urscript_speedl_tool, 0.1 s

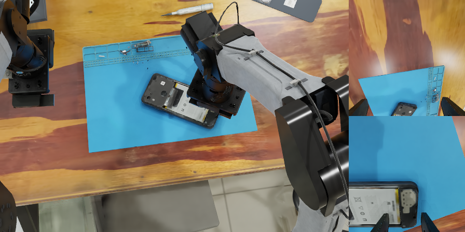R 67 806 321, -1 100 1, 92 1 -40, 40. L -254 702 338, 0 99 15, -5 -15 99, 91. Camera 838, -2 94 35, 100 2 0

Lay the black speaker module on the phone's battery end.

speedl(in_tool([0.093, 0.060, -0.149, 0.32, 0.29, 0.31]), a=5) # right
rq_move(34) # right
speedl(in_tool([0.000, 0.000, 0.000, 0.00, 0.00, 0.00]), a=5) # left
rq_move(1) # left
